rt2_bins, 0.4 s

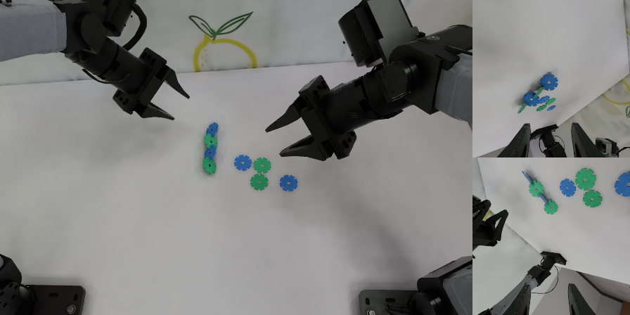R 218 -85 163, -3 73 -68, -63 -54 -55, 39. L 329 86 94, 1 -62 -79, 69 -57 45, 44. Camera -68 -29 640, 47 1 -88, 1 -100 -1

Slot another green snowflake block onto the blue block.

0 128 128 128 128 128 128 148 127 129 127 128 127 129 132
